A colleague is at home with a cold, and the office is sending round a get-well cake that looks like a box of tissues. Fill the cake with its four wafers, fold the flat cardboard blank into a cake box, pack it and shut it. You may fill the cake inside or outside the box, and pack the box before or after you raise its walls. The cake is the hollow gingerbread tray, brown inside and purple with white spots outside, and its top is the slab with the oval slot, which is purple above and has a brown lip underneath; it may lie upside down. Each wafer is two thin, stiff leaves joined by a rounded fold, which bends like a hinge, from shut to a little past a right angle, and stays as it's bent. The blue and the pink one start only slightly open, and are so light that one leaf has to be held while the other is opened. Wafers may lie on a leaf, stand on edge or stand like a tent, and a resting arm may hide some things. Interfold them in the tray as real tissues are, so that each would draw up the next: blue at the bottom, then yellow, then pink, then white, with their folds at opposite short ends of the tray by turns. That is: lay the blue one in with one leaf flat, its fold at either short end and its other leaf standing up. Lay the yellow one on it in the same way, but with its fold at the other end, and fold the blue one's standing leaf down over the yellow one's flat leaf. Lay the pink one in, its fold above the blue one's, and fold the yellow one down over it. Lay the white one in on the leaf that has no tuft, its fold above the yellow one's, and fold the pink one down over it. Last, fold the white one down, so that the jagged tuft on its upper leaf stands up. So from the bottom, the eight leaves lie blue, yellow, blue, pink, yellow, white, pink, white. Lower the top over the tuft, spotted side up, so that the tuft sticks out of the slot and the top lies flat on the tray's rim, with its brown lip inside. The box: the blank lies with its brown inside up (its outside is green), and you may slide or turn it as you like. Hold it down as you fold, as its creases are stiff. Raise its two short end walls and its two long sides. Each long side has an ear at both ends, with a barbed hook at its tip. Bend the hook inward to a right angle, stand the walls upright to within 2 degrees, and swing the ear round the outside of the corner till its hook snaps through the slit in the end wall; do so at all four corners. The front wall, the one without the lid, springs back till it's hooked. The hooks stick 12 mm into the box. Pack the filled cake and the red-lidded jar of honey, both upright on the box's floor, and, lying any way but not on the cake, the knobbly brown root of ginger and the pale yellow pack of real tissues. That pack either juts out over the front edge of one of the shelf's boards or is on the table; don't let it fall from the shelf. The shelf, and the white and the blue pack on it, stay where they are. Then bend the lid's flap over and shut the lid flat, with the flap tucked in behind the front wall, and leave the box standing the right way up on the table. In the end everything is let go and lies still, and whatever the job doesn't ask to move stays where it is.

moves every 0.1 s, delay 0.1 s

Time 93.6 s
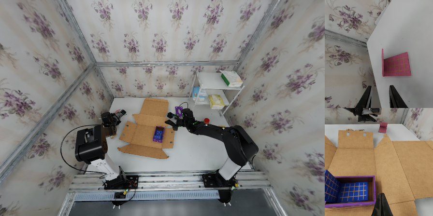C550 R505667357415543531530490595000 L399679385480542589554580474026

R492486493502495505500
R492486493502495505500
R492486493502495505500
R498486493501500506526
R505487493501505506526
R514486493499512507516
R519481497500517509500
R522477500500521510500
R524477502500524510500
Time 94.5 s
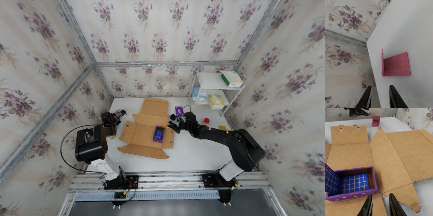C550 R512670355421545541543494590025 L399679385480542589554580474026

R525478503500525510500
R525480503500525510500
R525481503500525510500
R525482503499526510500
R526483503499526510500
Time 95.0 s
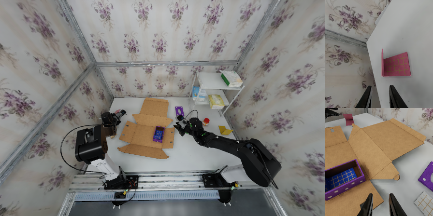C550 R526669354440546566573498568025 L399679385480542589554580474026

R527484503499526510500
R529488501498526509500
R529492500497527508500
R530493499496527508500
R531495499496527508500
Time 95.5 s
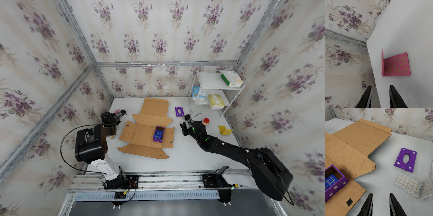C550 R539667354464545582592503539025 L399679385480542589554580474026

R532496498496527508500
R532498497496527508500
R532498497496527508500
R532498497496527508500
R532496498497527508500
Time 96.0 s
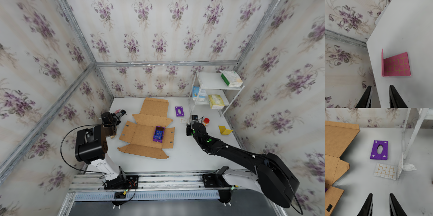C550 R552668353491550586600506507025 L399679385480542589554580474026

R530492499498528508500
R529488501499528508500
R530488501499528508500
R532493500499528508500
R533497499497529507500
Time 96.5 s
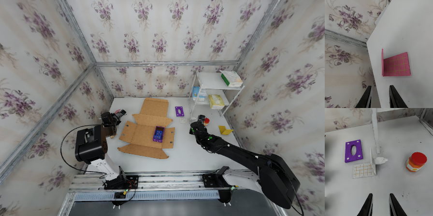C550 R565667352520555581595509471025 L399679385480542589554580474026

R534500499497529506500
R533499498497529506500
R534499497497529506500
R534499496497529506500
R534500496497529505500
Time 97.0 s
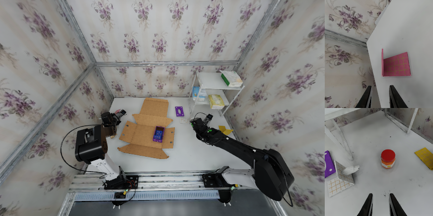C550 R577668351543560568580509441025 L399679385480542589554580474026

R534501495497528505500
R533502494497528504500
R533501493497528504500
R532501494497529504500
R532500493497529504500
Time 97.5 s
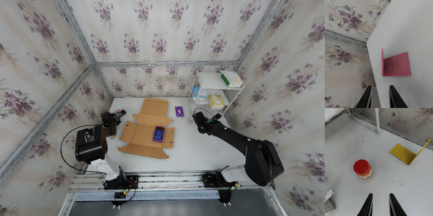C550 R592668350563565543552507415025 L399679385480542589554580474026

R533501492497529503500
R532501490496528503500
R531502490496528503500
R530502490495527503500
R527502490495525504500
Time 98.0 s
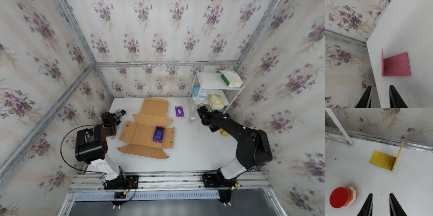C550 R605668350572567519521504402025 L399679385480542589554580474026

R523503489495523504500
R517503490496520504500
R513504490496517504500
R508504491496513504500
R505504492496510504500
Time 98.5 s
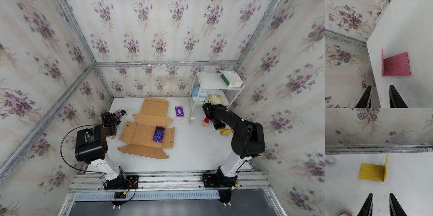C550 R615668348573568498496501400025 L399679385480542589554580474026

R501504493497508504500
R499504494497506504500
R498504495498505504500
R497504496498504504500
R497504497498503504500
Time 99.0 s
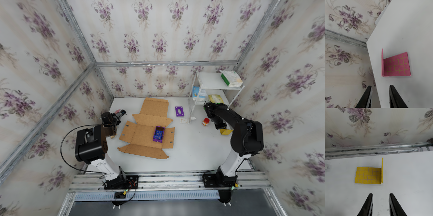C550 R616668347572569492490500401025 L399679385480542589554580474026

R497504497498503503500
R497504497498503503500
R497504497498503503500
R497504497498502503500
R497503498498502503500
R497503498498502503500
R497504498498502503500
R497504497498502503500
R497504497498502503500
R497504497498502503500
R505512497498502503500
R514519496498502503500
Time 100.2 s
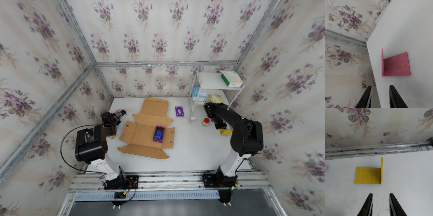C550 R617668347572569492489500401025 L399679385480542589554580474026

R519525496499502503500
R519527498
R515524502
R513521504
R510518504
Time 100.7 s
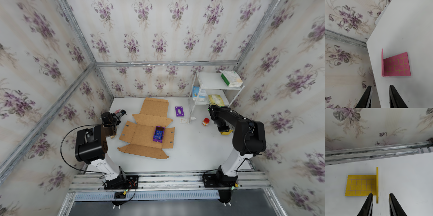C550 R625676344571569488486498401025 L399679385480542589554580474026

R507514504
R503510504
R500508503
R499507501
R499506500
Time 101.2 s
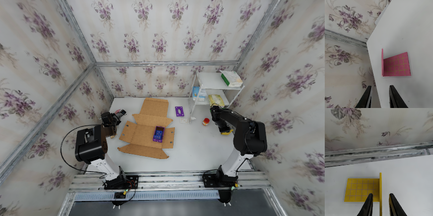C550 R627678345571570490487499401025 L399679385480542589554580474026

R499506500
R499505500
R499505499
R499505499
R499505499
R499506499
R499506499
R499505500
R499504500
R498504500
R499504500
R499504500
R499504500
R498504500
R499504500
R499504500
R499504500
R499504500
R499504500
R499504500
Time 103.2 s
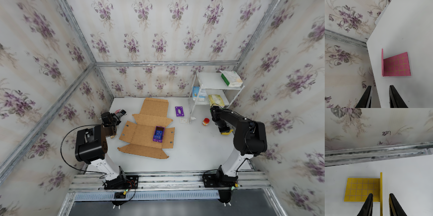C550 R627679345570570490487499401025 L399679385480542589554580474026

R499503500
R499502499
hold
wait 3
R500500500500500500495
R500500500500500500495
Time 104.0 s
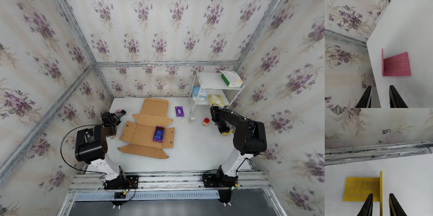C550 R627680345570571490487498401023 L399679385480542589554580474026

R500500500500500500490
R500500500500500500490
R500500500500500500491
R500500500500500500494
R500500500500500500495
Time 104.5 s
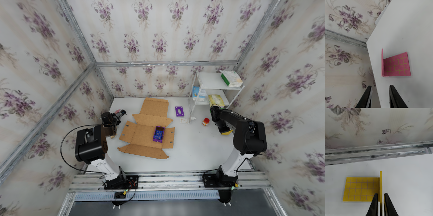C550 R627680345570571490487498401006 L399679385480542589554580474026

R500500500500500500495
hold
hold
hold
R500500500500500500505
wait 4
R497484500
R495468500
R485452502501495499500
R476439503503489498500
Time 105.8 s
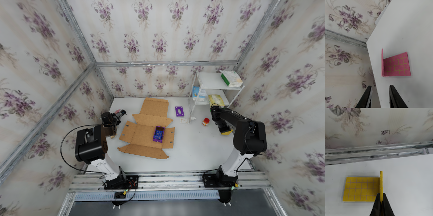C550 R626677345570571489487497401003 L399679385480542589554580474026

R467442502505482498500
R465447501505478497500
R468458502505476496500
R469468501503475495500
R470476503504474495500
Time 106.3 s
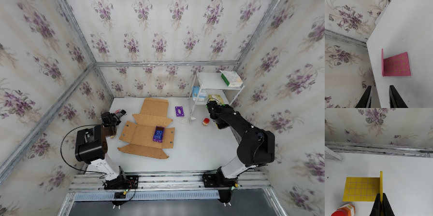C550 R612660347569571512515503401003 L399679385480542589554580474026

R469476508507474495500
R469477510509474495500
R468478513510474495500
R468481513510474496500
R467482514510474496500
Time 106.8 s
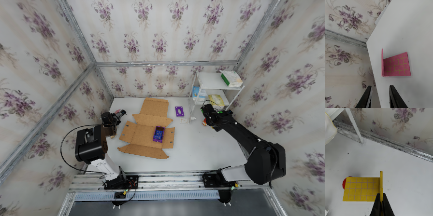C550 R599657348562568538548505412003 L399679385480542589554580474026

R466482515511474497500
R464483515512473498500
R462484515512473499500
R460484516512473500500
R458483517512472501500
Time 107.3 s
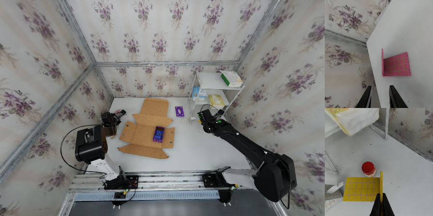C550 R586657350549564560574506433003 L399679385480542589554580474026

R457483517512472501500
R457482516513472501500
R455480516513471502500
R454479515513471503500
R453477515514471503500
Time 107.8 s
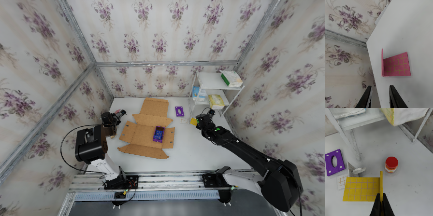C550 R575658352529560574591506459003 L399679385480542589554580474026

R452476515514470503500
R452476514514470503500
R451474514514470504500
R450473512514469504500
R449472512515469504500
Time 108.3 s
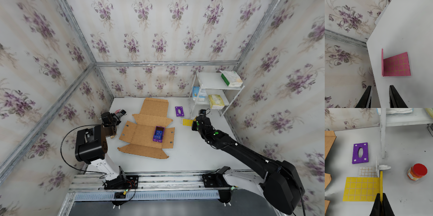C550 R561659355503557582599506492003 L399679385480542589554580474026

R449474511514468504500
R448476510514468504500
R448477509513468504500
R449477508514468504500
R450475508514468504500
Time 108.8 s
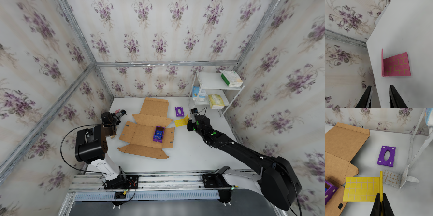C550 R546658358474552581596506527003 L399679385480542589554580474026

R449473508514468504500
R450470508515469504500
R450465510516469505500
R450460510517468506500
R451461510517468507500
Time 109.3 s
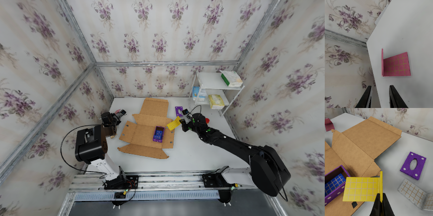C550 R531662359448551568581503559003 L399679385480542589554580474026

R451463508516468506500
R451465506516468506500
R452467505515468506500
R454468503515468506500
R455471502514468505500
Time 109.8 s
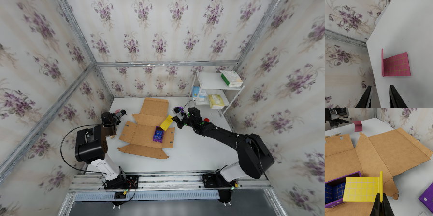C550 R515659362425546548553499585003 L399679385480542589554580474026

R460478498513471505500
R464487494511473504500
R474498488508480504500
R482505485507486504500
R487502482507491505500
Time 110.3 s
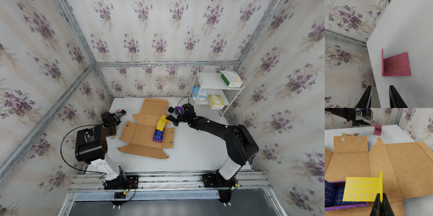C550 R506662363416544532532494594003 L399679385480542589554580474026

R488500479507493506500
R488493483507494506500
R489485489508495507500
R490478495508496507500
R490479496507497506500
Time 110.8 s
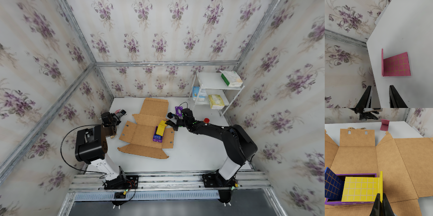C550 R505669357415544528528493596003 L399679385480542589554580474026

R491479496506497506500
R491479496506497506500
R492479497505497506500
R492479497505497505500
R492479497505497505500
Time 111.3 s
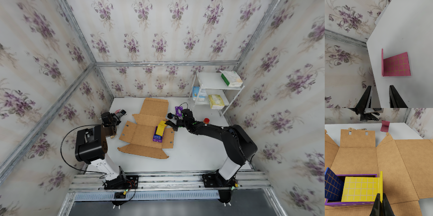C550 R505668356414543528528492596003 L399679385480542589554580474026

R492479497505497505500
R492479497505497505500
R492479497505497505500
R492479497505497505500
R493479498505497505500
R495480500505498505500
R497484501504499504500
R497488501503499503500
R498490500502499503500
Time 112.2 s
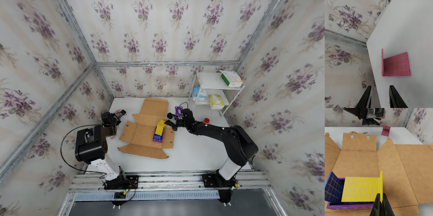C550 R504666356413540528526490596003 L399679385480542589554580474026

R498490500502499503500
R498490500502499503500
R498491500
R498492500
R499492500
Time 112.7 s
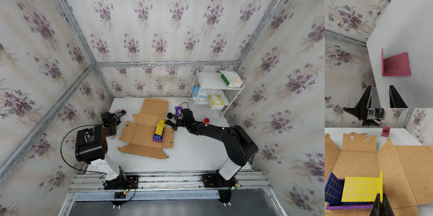C550 R503665356413540528526490596003 L399679385480542589554580474026

R499492500
R499493500
R499493500
R499493500
R499493500
R499493500
R499494500
R499495500
R500496500
R500498500
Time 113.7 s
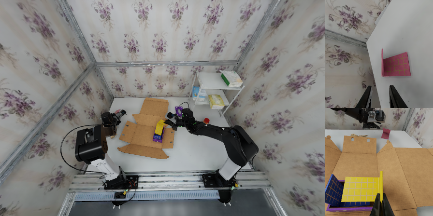C550 R503664356412538528526489596003 L399679385480542589554580474026

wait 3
R500500499
R500501497
R500502495
R500504493
R499505493501500500500
R499505494
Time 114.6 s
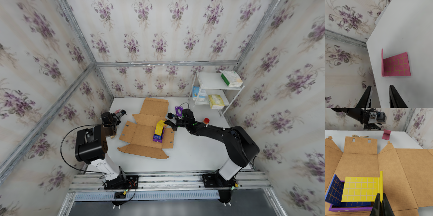C550 R503664354411537528525489596003 L399679385480542589554580474026

R499504495
R500503495
R500503496502502500500
R501503497
R501504499
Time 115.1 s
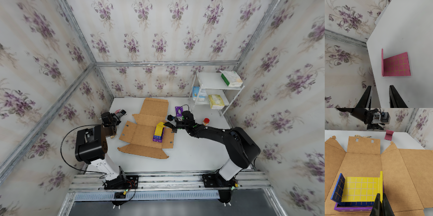C550 R502665351411536527524488596003 L399679385480542589554580474026

R501503502
R501502503
R501502502
R501502502
R501503502
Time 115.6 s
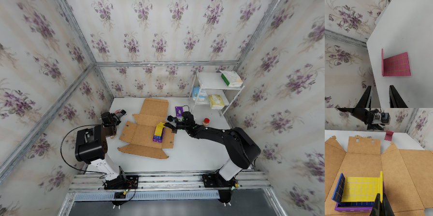C550 R502665351411535527525488596003 L399679385480542589554580474026

R501503502
R501503502
R501503502
R501503502
R501503502
R501503502
R501503501
R501503501
R501505500
R500507500
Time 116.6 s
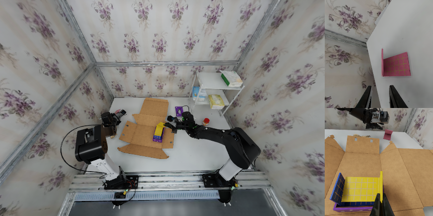C550 R502665351411536529526487596003 L399679385480542589554580474026

R500510500
R500512501
R500514501
R500517501
R501519501
